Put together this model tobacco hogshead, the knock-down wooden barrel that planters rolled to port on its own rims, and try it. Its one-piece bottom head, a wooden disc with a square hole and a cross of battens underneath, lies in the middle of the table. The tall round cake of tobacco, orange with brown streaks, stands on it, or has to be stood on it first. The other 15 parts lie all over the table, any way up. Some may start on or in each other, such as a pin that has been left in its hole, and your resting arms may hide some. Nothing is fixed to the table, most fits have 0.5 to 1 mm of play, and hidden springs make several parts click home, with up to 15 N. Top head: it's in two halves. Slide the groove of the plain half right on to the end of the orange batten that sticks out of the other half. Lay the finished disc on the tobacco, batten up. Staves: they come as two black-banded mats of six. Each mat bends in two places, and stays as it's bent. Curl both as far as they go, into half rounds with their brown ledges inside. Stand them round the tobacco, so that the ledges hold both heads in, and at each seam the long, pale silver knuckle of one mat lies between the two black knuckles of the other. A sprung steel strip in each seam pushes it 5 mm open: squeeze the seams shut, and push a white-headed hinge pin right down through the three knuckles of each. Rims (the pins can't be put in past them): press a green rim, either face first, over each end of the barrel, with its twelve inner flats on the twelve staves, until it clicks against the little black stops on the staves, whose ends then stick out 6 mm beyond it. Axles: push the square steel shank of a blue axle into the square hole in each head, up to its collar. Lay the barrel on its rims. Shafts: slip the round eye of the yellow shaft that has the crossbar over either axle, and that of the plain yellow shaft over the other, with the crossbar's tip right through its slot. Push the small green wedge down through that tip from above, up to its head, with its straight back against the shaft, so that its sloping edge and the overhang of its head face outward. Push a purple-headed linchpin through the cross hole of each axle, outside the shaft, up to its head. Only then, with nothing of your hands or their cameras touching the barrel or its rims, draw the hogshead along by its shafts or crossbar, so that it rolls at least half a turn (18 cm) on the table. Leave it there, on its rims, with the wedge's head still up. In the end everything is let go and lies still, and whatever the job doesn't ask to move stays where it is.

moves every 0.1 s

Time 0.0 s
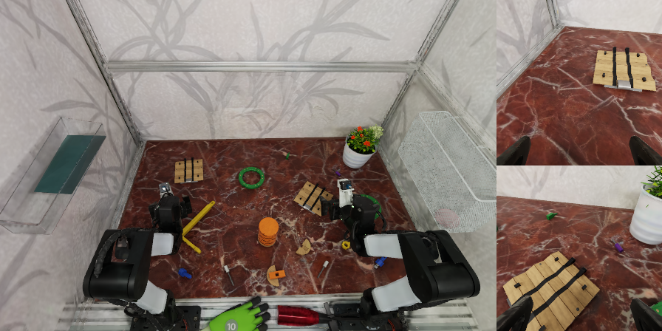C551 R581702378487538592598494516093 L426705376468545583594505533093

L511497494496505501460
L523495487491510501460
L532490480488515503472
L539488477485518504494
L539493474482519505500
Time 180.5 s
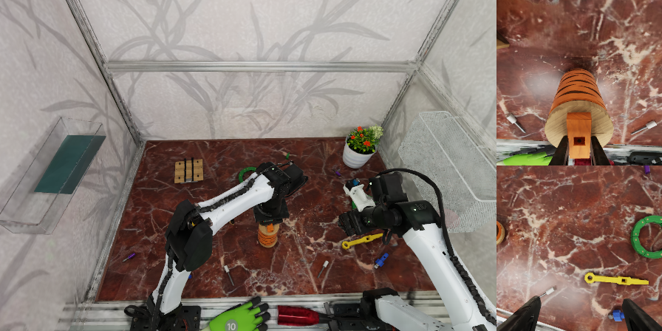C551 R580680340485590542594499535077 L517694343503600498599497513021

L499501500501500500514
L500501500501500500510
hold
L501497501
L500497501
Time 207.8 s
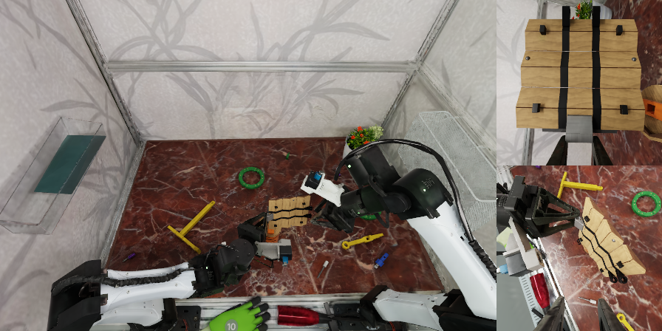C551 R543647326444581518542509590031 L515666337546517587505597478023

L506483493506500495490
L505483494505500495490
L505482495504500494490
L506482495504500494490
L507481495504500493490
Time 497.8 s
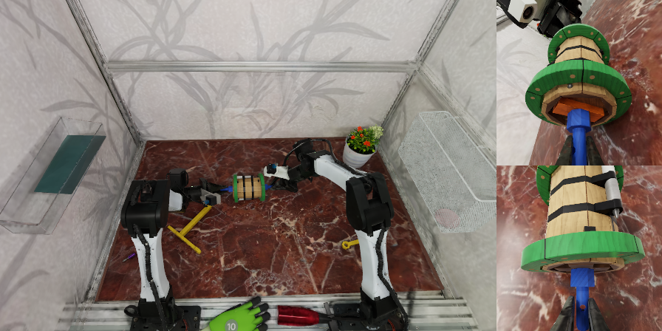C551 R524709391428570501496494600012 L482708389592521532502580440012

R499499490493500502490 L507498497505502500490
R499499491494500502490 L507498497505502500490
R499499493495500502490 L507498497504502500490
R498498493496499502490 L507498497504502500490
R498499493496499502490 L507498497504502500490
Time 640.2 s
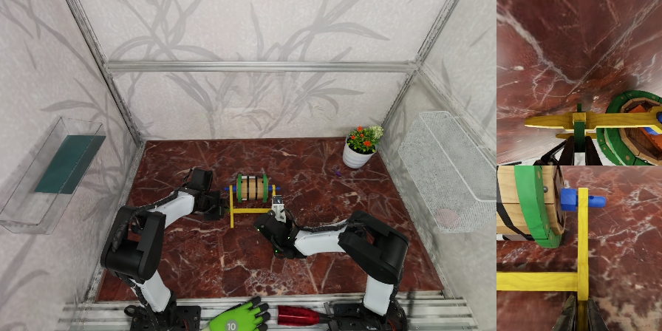C551 R527717364499558581600498502010 L482713366553580528501467594010

R500500502 L470537489490493515500
L476530492492495512500
L480525493494496510500
L484521495495497508500
L487518496495497507500
L487518496495497507500
L489515497496498505500
L489512498497498504500
L491510499497499503500
L493508499498499503500
L496505499498500502500
L496504500499500501500
L495504501
L495504501
L495504501
L495504501
L495504501
L496504501
L497504500
L497504500
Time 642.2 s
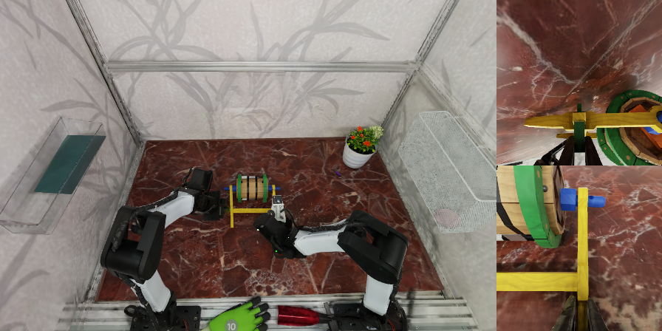C551 R527717364500558581600498502010 L482713366553580528502466594010

L497504500
L497503500
L497503500
L497503500
R500500500 L498502499
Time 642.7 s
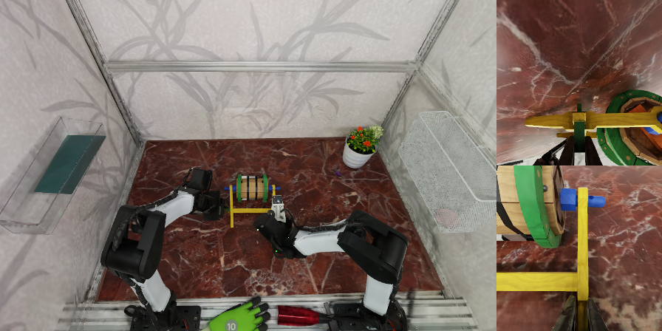C551 R527717364500558581600498501010 L482713366553580527502467594010

R501499500501500500500 L500500499
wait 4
L499500499500500500517
L498500499500499500517
L500499500500500500512
L503496501
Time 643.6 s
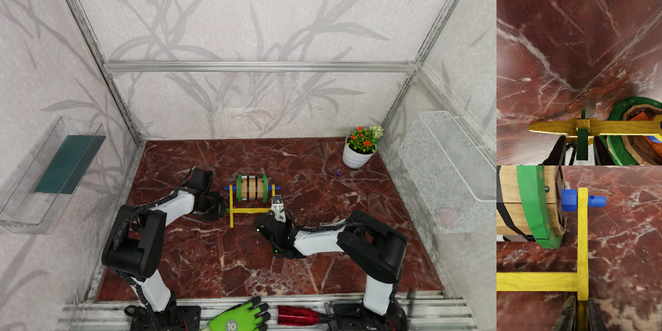C551 R527717364499558582600498502010 L481715366550582526502468595025

L503495501502501498500
L503495502502501497500
R502500499 L495486499502500499500
L487478497501499501500
R502500500 L480473496500499509500
R502500500 L476470498499498516500
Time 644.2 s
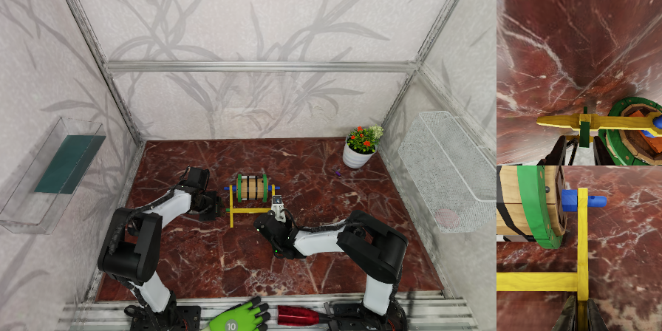C551 R527717364499557582600498502010 L477711365547584526501470595025

L473474502499498522500
L467482502497497525500
L464491500495497527500
L463496502494496528500
L463502504493496529509
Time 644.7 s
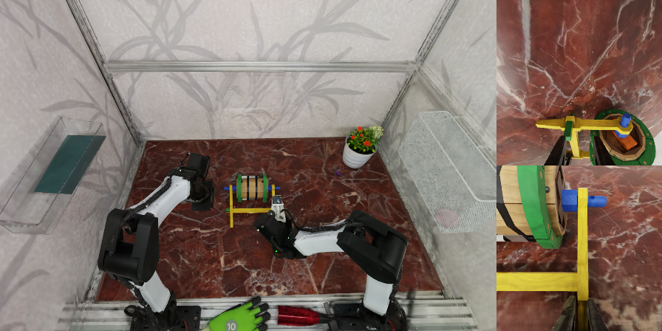C551 R527717364499557582600498502011 L467704369522594526504473596027

L462507505492496529509
L461506505493496529505
L461505506493497529500
L461503507494497530500
L461502508494497530500
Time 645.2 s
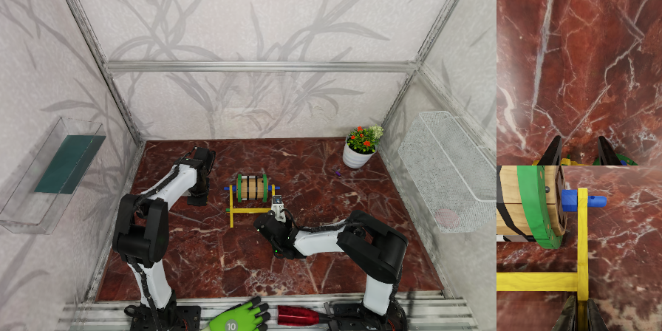C551 R527717364499557582600498502010 L455707373491598519505481598034

L461501507493496531500
L460500507493496531500
L459499506493495531500
L457499505493495531500
L457499504493495531500
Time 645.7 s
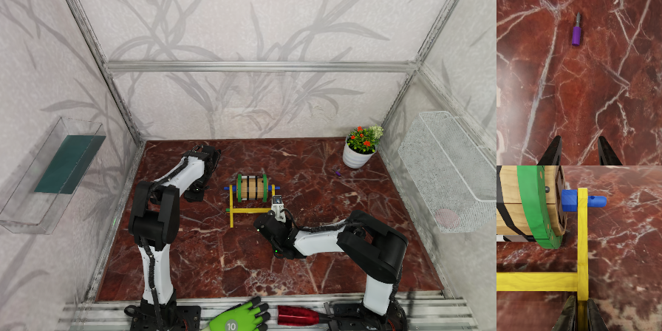C551 R527717364499557582600499502010 L443709378460591512505490599034

L457499504493495532500
L467496500494496525500
L468496499495496523500
L469495498495497522500
L469496500495497522500
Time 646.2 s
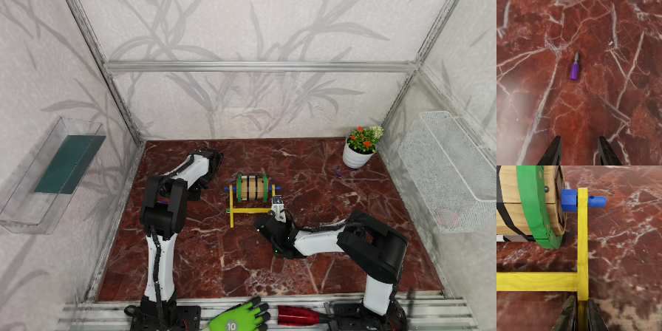C551 R527717364499558582600499502010 L435711381440580505502495600034

L475497498495498518500
L478496497496499515500
L480494496496499513500
L481496497496499513500
L481499497495499512500
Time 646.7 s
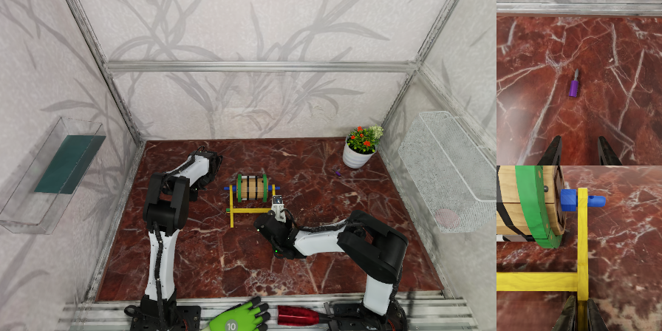C551 R527717364499558582600499502010 L430712381432573503500496600034

L482499496495499512500
L482498497496500512500
L484495497496500511500
L487495497496500509500
L489495497496501508500
